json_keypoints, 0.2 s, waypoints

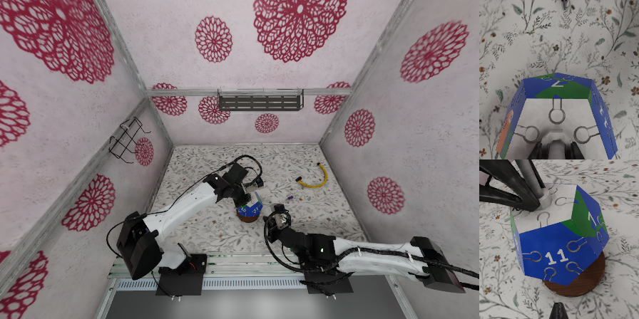R 151 -53 140, 70 55 -45, 48 -83 -28, 0. L 237 19 170, 17 -51 -85, -95 -32 0, 22. Camera -56 59 799, 64 0 -77, 0 -100 0
{"right": {"points": [67.6, -119.4, 194.3, 146.6, -44.7, 142.6, 156.1, -61.4, 137.0]}, "left": {"points": [217.0, 80.0, 271.1, 217.2, 12.5, 169.8, 256.8, 25.8, 169.5]}}

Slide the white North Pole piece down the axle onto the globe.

{"right": {"points": [68.5, -119.9, 194.3, 147.7, -45.3, 142.7, 157.1, -61.9, 136.9]}, "left": {"points": [217.6, 78.7, 272.9, 208.9, 9.3, 171.0, 265.5, 28.4, 170.6]}}
